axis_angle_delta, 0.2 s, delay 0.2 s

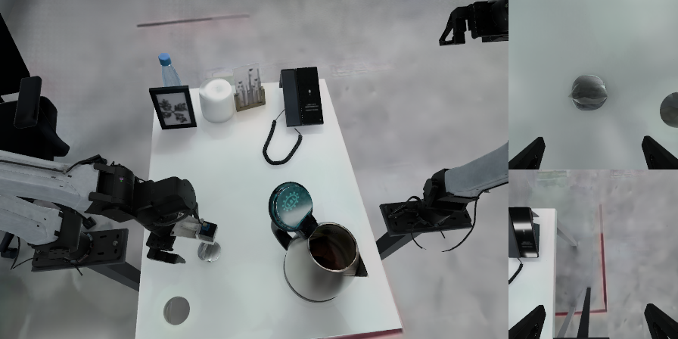R 278 -474 362, 49 0 -87, 0 -100 0, 95. L -14 167 88, -12 -33 -94, -94 35 0, 95. Camera -242 35 779, 50 -5 -86, -10 -99 0

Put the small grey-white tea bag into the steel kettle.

left position: -0.1 -1.6 -2.0; rotation: 0.20 0.97 -0.10 0.5
